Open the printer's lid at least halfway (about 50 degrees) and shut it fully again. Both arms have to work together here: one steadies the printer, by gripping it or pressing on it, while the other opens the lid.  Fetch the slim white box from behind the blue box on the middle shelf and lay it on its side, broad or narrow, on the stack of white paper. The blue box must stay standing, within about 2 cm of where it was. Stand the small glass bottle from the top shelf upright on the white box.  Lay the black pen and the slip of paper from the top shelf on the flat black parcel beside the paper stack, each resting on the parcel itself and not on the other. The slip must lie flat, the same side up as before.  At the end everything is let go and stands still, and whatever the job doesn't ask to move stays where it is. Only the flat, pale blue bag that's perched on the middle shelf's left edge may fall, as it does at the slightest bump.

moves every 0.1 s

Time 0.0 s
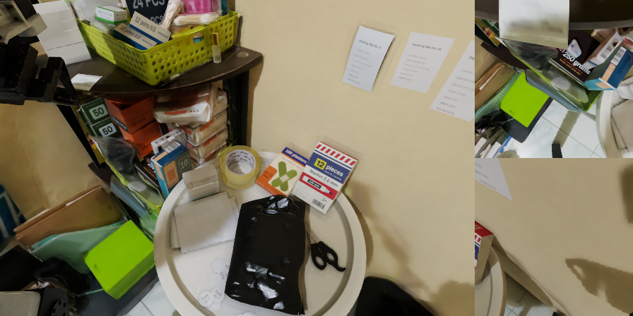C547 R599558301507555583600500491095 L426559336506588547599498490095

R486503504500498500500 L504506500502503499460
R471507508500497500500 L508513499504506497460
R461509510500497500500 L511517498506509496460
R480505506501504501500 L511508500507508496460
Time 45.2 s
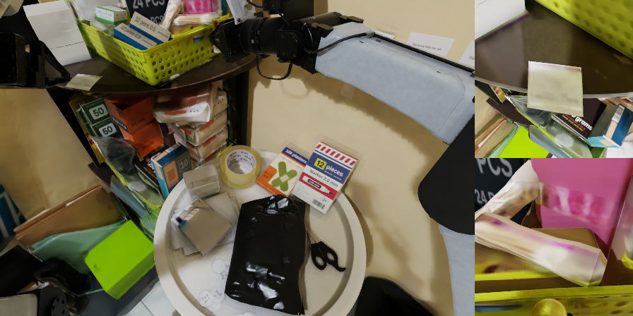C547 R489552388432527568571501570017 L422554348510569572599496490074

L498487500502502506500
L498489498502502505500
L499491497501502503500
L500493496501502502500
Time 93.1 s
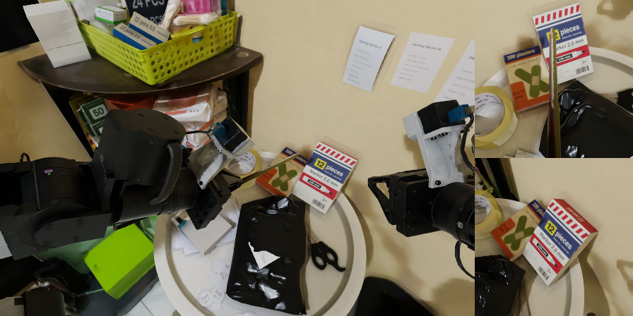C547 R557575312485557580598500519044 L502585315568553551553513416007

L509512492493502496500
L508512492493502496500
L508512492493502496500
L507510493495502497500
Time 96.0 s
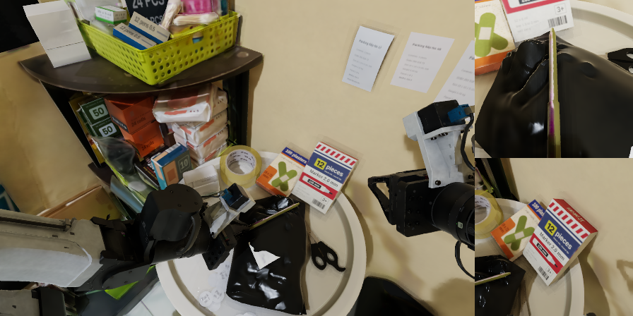C547 R557575312485557580598500519044 L506619311574554541547502412007

L498506504
L499500504
L499500504501499500518
L498500504501499500518
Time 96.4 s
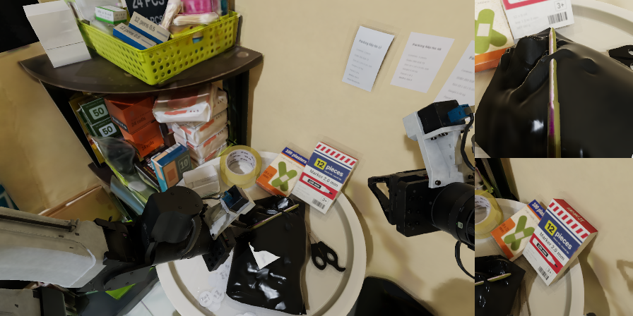C547 R557575312485557580598500519044 L506619311574553541547502412017

L498501504501499500513
L498502503
L498502503
L498502502
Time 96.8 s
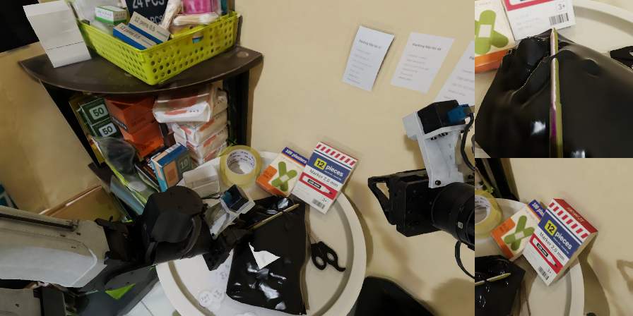C547 R557575312485557580598500519044 L506619312574553541547502412024

L492500499498499504500
L487499495496499508500
L485480491497500506500
L487461490499500503500
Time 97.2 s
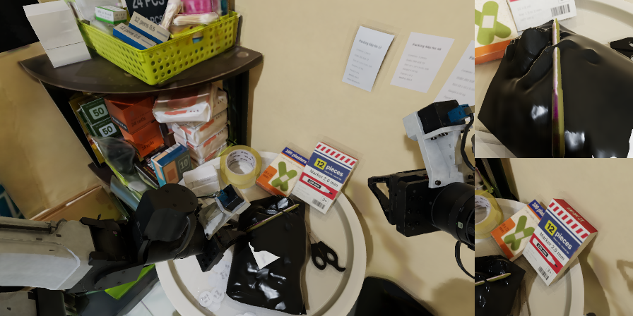C547 R557575312485557580598500519044 L502616310572556541548502412024

L486448488
L483446485499499503500
L481446483498499504500
L482445481498500503500
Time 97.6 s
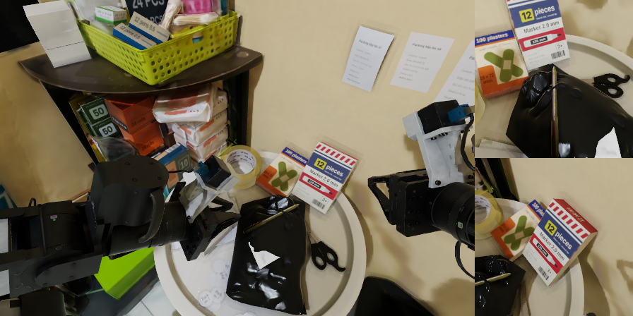C547 R557575312485557580598500519044 L500594308576549543548504412024

L486467486497500504500
L489489490496499505500
L492507493495499507500
L494507494496499505500
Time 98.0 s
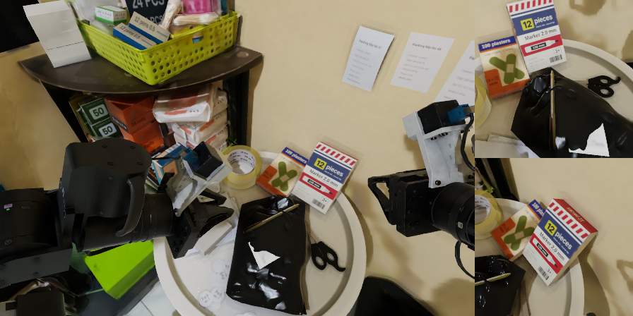C547 R557575312485557580598500519044 L497588305574551543547504412024

L497501496497499502500
L499497497
L500495498
L500493499
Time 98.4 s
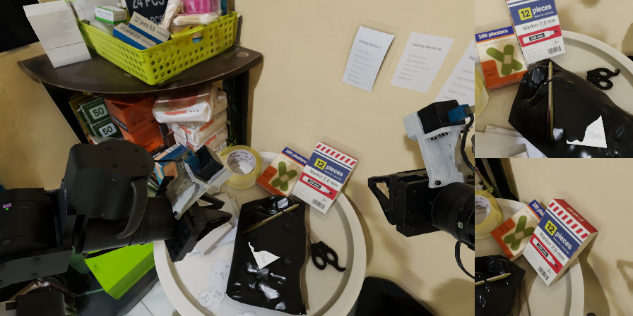C547 R557575312485557580598500519044 L497589304573554542548503412024

L501494500
L500496500
L500498500
hold
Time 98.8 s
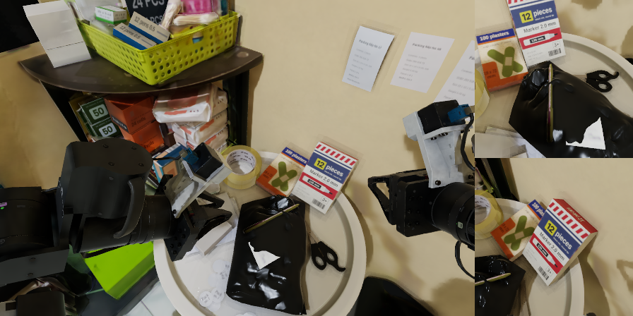C547 R557575312485557580598500519044 L497588304573553542548503412024

hold
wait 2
L486496503500496500500
L472492506500491500500
L464491508499489501500
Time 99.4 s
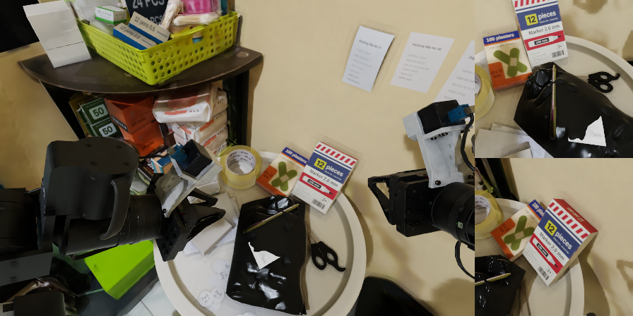C547 R557575312485557580598500519044 L493585304573551545551503414024

L459493510498486502500
L456498511497486504500
L458501509496487504500
L457502508495487505500
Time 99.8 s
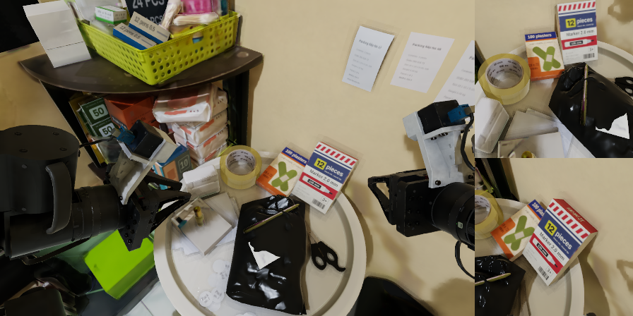C547 R557575312485557580598500519044 L480580308566550557564502423024

L459501506495488505500
L462501504495490504500
L475503500496494503500
L481505498496497503500
